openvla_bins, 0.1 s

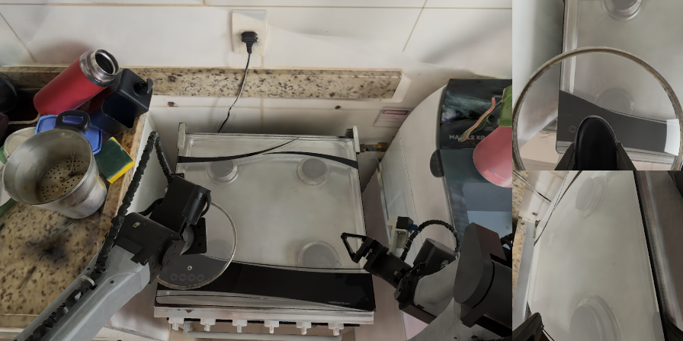R 237 173 828, -52 -38 77, 65 40 64, 93. L -142 127 704, -3 10 99, 100 -6 4, 33. Camera 779, -1 -48 -88

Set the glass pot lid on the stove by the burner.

131 130 130 126 130 129 255 130 134 134 127 128 128 62
